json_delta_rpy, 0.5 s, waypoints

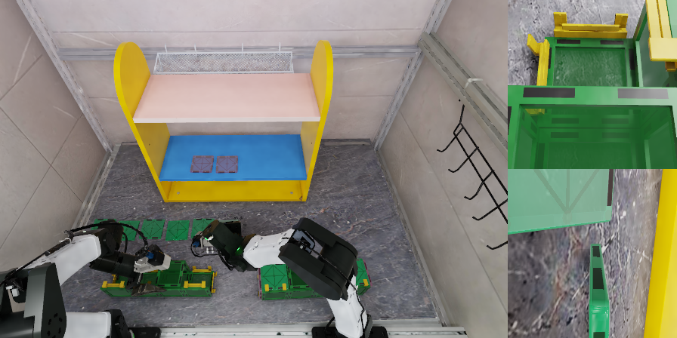R 324 36 45, 76 19 -63, 63 4 78, 6. L 161 206 79, 0 -75 -66, -100 1 0, 81. Camera -123 -52 888, 64 0 -77, -1 -100 -1

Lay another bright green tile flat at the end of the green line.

{"right": {"position": {"x": 2.6, "y": -0.3, "z": -1.6}, "rotation": {"roll": 1.3, "pitch": -3.1, "yaw": -2.2}, "grip": 0.00}, "left": {"position": {"x": 0.1, "y": 0.1, "z": 0.0}, "rotation": {"roll": 0.0, "pitch": 0.1, "yaw": 0.1}, "grip": 0.73}}
